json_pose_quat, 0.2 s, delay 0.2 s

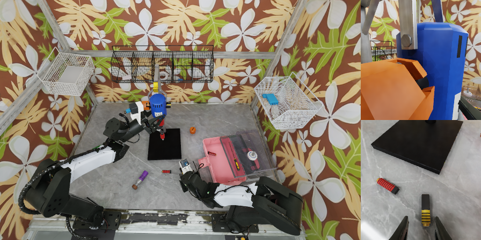R 206 -79 40, 68 40 -61, 50 -87 -2, 33. L 349 29 352, 50 -82 29, -85 -52 -1, 62. Camera -127 -66 871, 64 1 -77, 2 -100 0
{"right": {"position": [0.206, -0.079, 0.040], "rotation": [0.121, -0.868, -0.226, -0.426], "gripper": 0.033}, "left": {"position": [0.349, 0.029, 0.352], "rotation": [0.390, 0.518, -0.297, 0.701], "gripper": 0.062}}

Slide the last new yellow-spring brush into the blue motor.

{"right": {"position": [0.206, -0.081, 0.017], "rotation": [0.119, -0.871, -0.241, -0.412]}, "left": {"rotation": [0.390, 0.517, -0.297, 0.701], "gripper": 0.050}}
